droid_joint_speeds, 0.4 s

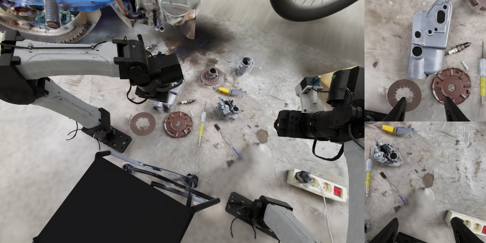R joints 12 66 74 -75 -4 -11, 232 -250 225, 36 15 -92, 39 -92 0, 74. L joints -50 73 60 -68 -17 -62, 189 165 141, 33 7 -94, 23 -97 1, 52. Camera -99 -76 700, 38 19 -91, 47 -88 1

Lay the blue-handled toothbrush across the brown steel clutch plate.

[0.70, 0.11, -0.61, 0.55, -0.06, -0.08, 0.41, 1.17, -0.59, -0.06, -0.23, 0.32, 1.27, 0.35]
